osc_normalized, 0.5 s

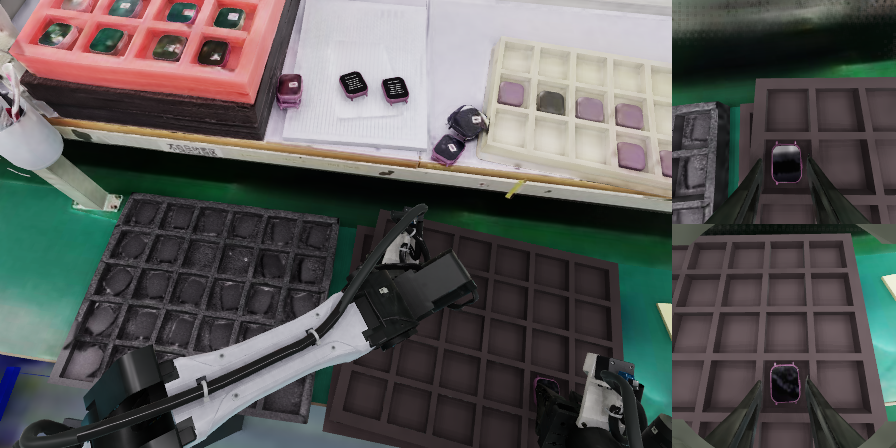R 202 -351 99, 61 -6 -79, -11 -99 0, 43. L 371 -93 97, 60 -5 -79, -11 -99 -1, 43. Camera 170 -23 699, 40 6 -92, 14 -99 0

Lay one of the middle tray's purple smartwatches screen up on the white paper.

[-0.012, -0.019, -0.041, 0.000, 0.000, 0.000, 0.07, -0.017, -0.003, -0.046, 0.000, 0.000, 0.000, 0.06]
